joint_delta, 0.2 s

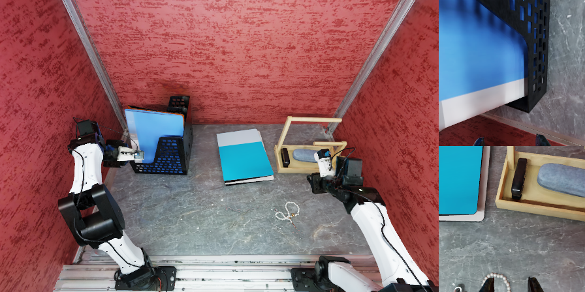R joints -4 61 51 -38 -10 -9, 308 -299 196, 67 12 -73, 16 -99 -1, 27. L joints 27 100 90 -55 24 116, 403 429 192, 51 -19 -84, -85 4 -53, 39. Camera -110 66 895, 63 -1 -78, 0 -100 2

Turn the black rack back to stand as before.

R500500500500500500499 L506497485505495497501
